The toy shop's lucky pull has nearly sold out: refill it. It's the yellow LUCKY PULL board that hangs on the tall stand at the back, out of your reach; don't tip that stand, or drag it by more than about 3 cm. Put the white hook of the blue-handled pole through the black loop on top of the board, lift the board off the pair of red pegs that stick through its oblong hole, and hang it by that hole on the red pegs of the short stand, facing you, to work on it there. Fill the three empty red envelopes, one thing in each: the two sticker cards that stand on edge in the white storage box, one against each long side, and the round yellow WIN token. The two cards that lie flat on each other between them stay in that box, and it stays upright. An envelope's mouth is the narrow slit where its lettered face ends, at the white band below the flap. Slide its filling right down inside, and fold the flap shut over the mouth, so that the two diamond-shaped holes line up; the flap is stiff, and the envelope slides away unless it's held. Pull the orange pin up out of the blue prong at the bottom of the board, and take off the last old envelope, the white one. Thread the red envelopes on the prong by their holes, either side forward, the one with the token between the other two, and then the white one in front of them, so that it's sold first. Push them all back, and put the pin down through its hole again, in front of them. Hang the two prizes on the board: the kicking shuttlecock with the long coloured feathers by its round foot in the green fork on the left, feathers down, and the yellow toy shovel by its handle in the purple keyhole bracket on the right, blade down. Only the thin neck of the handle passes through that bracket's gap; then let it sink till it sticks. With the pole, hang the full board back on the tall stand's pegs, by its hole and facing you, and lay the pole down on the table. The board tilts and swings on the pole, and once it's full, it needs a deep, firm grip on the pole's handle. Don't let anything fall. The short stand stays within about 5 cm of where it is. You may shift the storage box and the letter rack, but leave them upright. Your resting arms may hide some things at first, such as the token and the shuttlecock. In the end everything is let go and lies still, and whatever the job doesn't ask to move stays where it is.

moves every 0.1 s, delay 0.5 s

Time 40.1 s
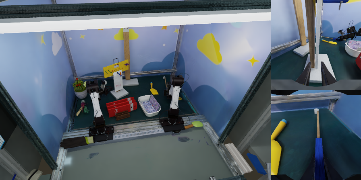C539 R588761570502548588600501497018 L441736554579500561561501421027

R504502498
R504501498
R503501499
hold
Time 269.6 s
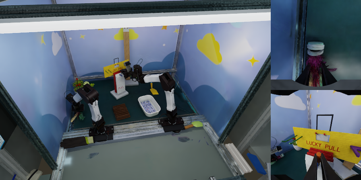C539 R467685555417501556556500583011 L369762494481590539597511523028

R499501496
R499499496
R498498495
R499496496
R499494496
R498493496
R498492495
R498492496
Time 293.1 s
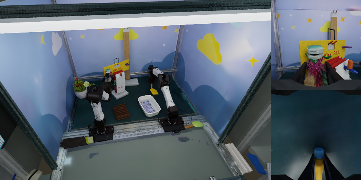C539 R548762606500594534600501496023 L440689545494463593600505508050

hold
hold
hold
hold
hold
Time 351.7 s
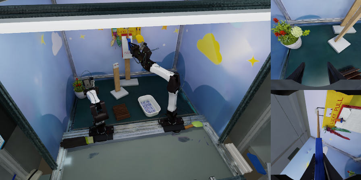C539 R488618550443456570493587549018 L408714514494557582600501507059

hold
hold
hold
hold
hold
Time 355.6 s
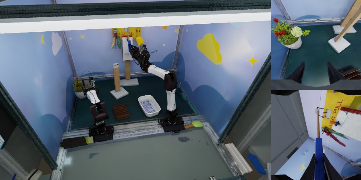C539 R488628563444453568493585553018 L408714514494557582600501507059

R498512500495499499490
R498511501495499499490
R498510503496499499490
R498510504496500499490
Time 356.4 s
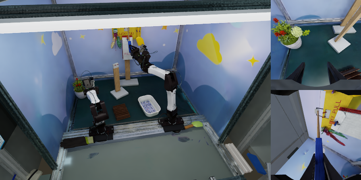C539 R488629563444453568493585552018 L408714514494557582600501507059

R497509504497500498490
R497507503
R498506503
R499504502
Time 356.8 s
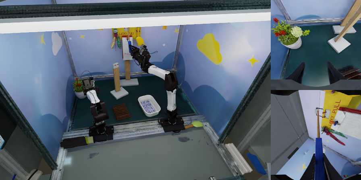C539 R488629562444453568492585552018 L408714514494557582600501507059

R499502502
R499502501
hold
hold
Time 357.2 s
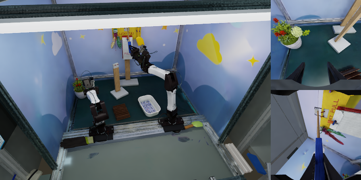C539 R488630563443455569493586550018 L408714514494557582600501507059

hold
hold
hold
hold
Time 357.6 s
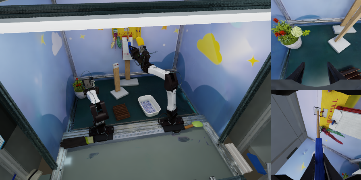C539 R488631563443456569494587550018 L408714514494557582600501507059

hold
hold
hold
hold
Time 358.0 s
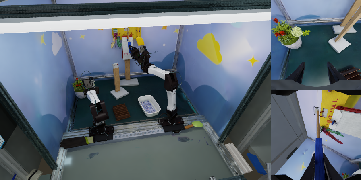C539 R488631563443456569494587550018 L408714514494557582600501507059

hold
hold
hold
hold
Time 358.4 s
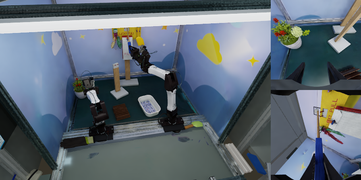C539 R488631563442456569494587550018 L408714514494557582600501507059

hold
hold
hold
hold
R501502498500501500490
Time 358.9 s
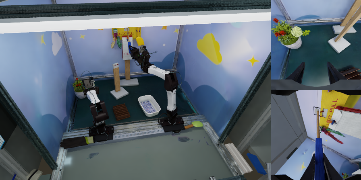C539 R488631563443456569494587550018 L408714514494557582600501507059

R503504496500502500490
R503503492
R505497487
R506495484500501499490
R506496483499501498490
R507493481
R508489479500502498490
R508487475
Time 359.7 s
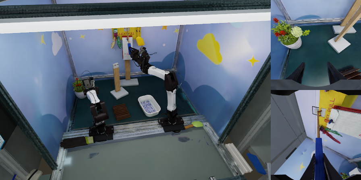C539 R487634563443457570494587549018 L408714514494557582600501507059

R509486474
R509488477
R508490481501501499490
R506492484501500499490
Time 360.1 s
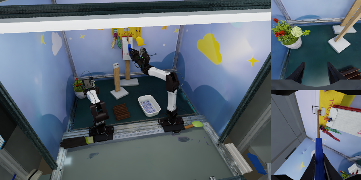C539 R488635560443458570495588548018 L408714514494557582600501507059

R504493486
R504492485501499500490
R505491485
R506490484
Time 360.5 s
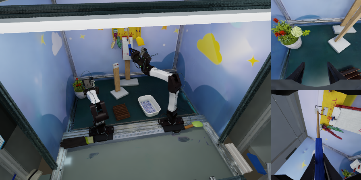C539 R489632553444457571495587548018 L408714514494557582600501507059

R506489485
R506490488
R505492491
R505494494
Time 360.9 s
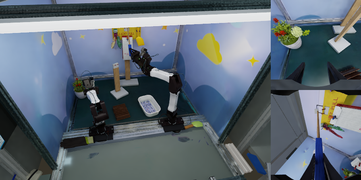C539 R489632551443458571495587548018 L408714514494557582600501507059

R504494494
R504494494
R504494494
R504494494
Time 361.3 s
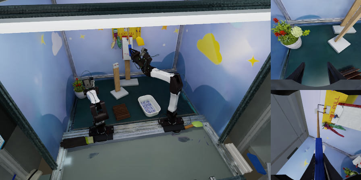C539 R489630548443457570493587549018 L408714514494557582600501507059

R503495495
R501498498
hold
R498502501
R499501501
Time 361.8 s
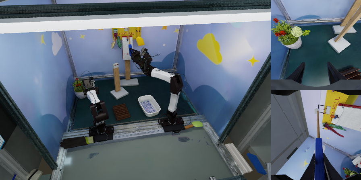C539 R490630548443457570494587549018 L408714514494557582600501507059

hold
hold
hold
hold
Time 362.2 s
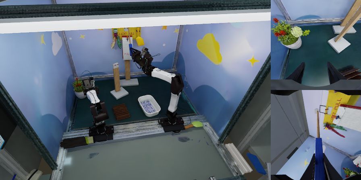C539 R491629546443456570494587549018 L408714514494557582600501507059

hold
R504501492501502501490
R508501483501504501490
R508506470500502498490
R509505461500500497490
R510503463500500497490
R517514476500501493490
R522528489499503489490
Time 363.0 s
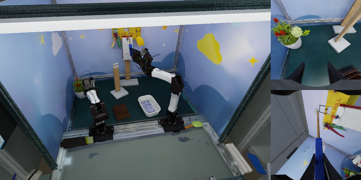C539 R490630546443458571496587549018 L408714514494557582600501507059

R524538496497504486490
R526538501497504485490
R528536504498504485490
R529537507498504484490
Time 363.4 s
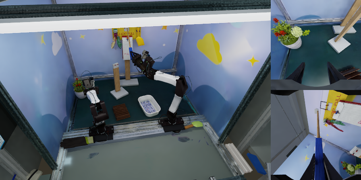C539 R492631533441459569497587549018 L408714514494557582600501507059

R519529505499503488490
R518530504498502487490
R520532504498502487490
R527538506498503485490
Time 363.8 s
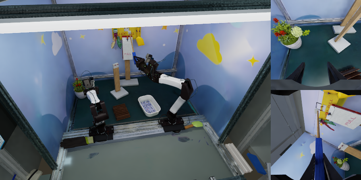C539 R499640530439467572507588547018 L408714514494557582600501507059

R520527504499502489490
R519527503499502489490
R520530504499502488490
R527537506498503485490
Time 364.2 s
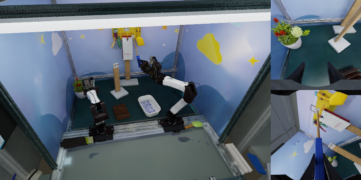C539 R508649532439477576522587544018 L408714514494557582600501507059

R529537507498503485490
R528537507498503485490
R526538508498503485490
R526539509498503484490
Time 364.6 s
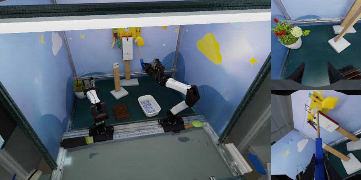C539 R515657533440483578532585542018 L408714514494557582600501507059

R526538511499503484490
R526536511499503485490
R525536512499503485490
R523535513499502485490
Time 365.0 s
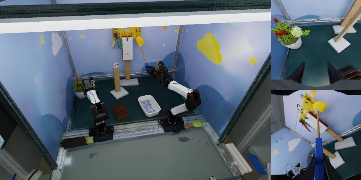C539 R527668536443494582547580538018 L408714514494557582600501507059

R523535514499503485490
R516526511499501489490
R517527512499502488490
R520528514500503488490
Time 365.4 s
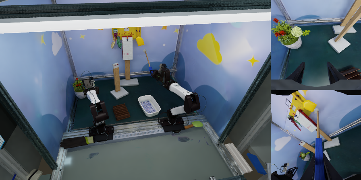C539 R537680541449505586561572532018 L408714514494557582600501507059

R525532517500504486490
R527533518500505486490
R527529519502504486490
R527526518503504486490
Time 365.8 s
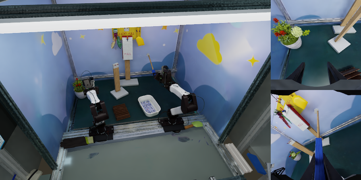C539 R544689545454513588571564528018 L408714514494557582600501507059

R518516513504502490490
R518515513504503489490
R521516515504504488490
R528522519503506487490
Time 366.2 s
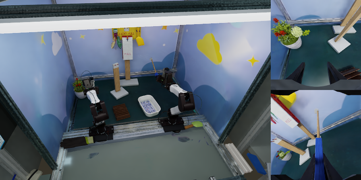C539 R553701549461524589581555521018 L408714514494557582600501507059

R523519515502505490490
R523519515503505489490
R525518516504505488490
R531524519503507486490
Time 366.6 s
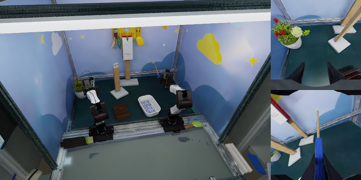C539 R559708552467529590587546517018 L408714514494557582600501507059

R524517515503506489490
R524516514503506489490
R526516516504506488490
R531524518502507486490
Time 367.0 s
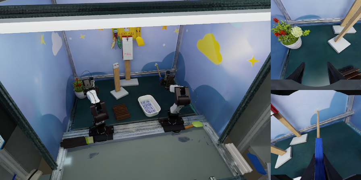C539 R565716556474534590592536513018 L408714514494557582600501507059

R525520513502506489490
R524518513502506489490
R526517516503506489490
R531524519502507488490
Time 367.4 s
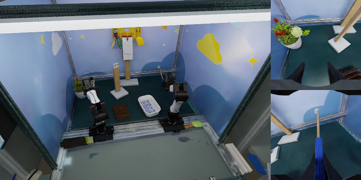C539 R573726561483538591597524508018 L408714514494557582600501507059

R530529518501507489490
R527527517503506490490
R520523514505505493490
R514519511506504496490
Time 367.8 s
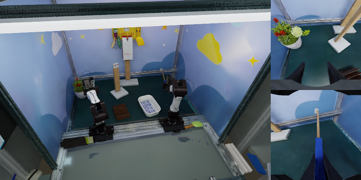C539 R580735565492542590599513503018 L408714514494557582600501507059

R510514507506503497490
R508506505506502498490
R507506502504502499490
R506507501503502500490
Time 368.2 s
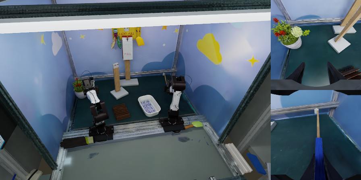C539 R586747568500548588600504498018 L408714514494557582600501507059

R505510500
R505512498
R505509498
R504507498501502500490
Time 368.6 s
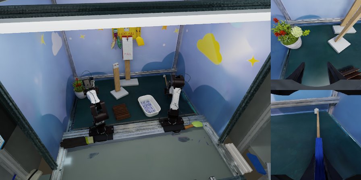C539 R588755570502548588600500497018 L408714514494557582600501507059

R504506499
R503508498500502500490
R502510497
R502508498
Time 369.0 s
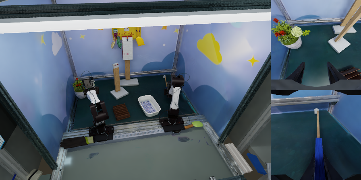C539 R588758570503548588600500497018 L408714514494557582600501507059

R503505498
R504503498
R503503498
R503503498
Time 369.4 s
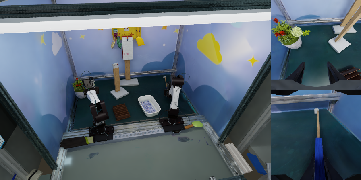C539 R588760570503548588600500497018 L408714514494557582600501507059

R503503498
R503503498
R502502499
hold
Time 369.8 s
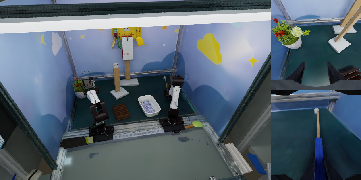C539 R589761569503548588600500496018 L408714514494557582600501507059

hold
hold
hold
hold
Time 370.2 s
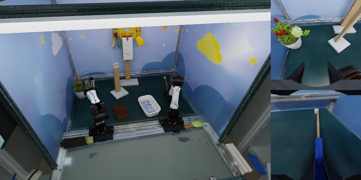C539 R589762569504548588600500496018 L408714514494557582600501507059

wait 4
R500500500499500501523
R500500500499499501523
R500500500499499501520
hold
hold
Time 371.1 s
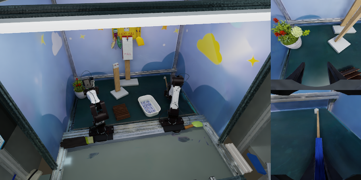C539 R589762569504547588600500495018 L408714514494557582600501507059

hold
R498500493494499501508
R498499486490499502508
R499480485491500502513
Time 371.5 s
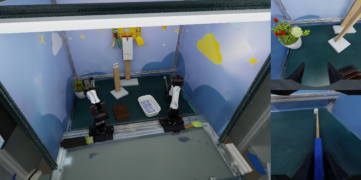C539 R589762569505547588600500495040 L408714514494557582600501507059

R499464487494502501509
R496450488498502501509
R492444490501501500505
R492453492501500499500
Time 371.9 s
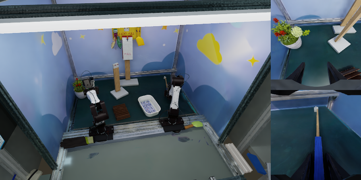C539 R589762568504550586600501495045 L408714514494557582600501507059

R491464494501499498500
R494485495
R497497496
R498501499
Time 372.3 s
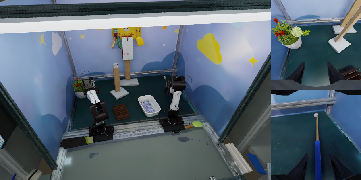C539 R589747565504550587600502494059 L408714514494557582600501507059

R498498501
R499496502
R499495502
R500494502
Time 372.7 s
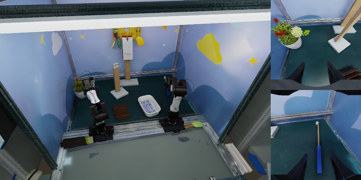C539 R587736564503547588600501495060 L408714514494557582600501507059

R500496501
R500497501
R500497501
R500498501
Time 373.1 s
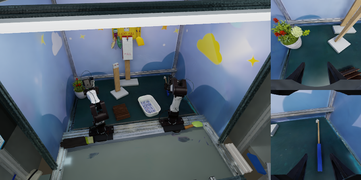C539 R587737563504549587600501495060 L408714514494557582600501507059

R500498501
hold
hold
hold
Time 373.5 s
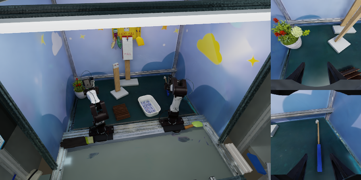C539 R587736563504549587600500495060 L408714514494557582600501507059

hold
hold
hold
hold
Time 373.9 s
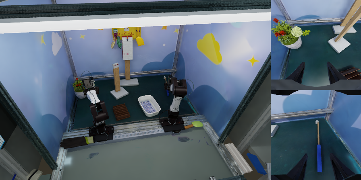C539 R587736563504548587600500495060 L408714514494557582600501507059

hold
hold
hold
hold
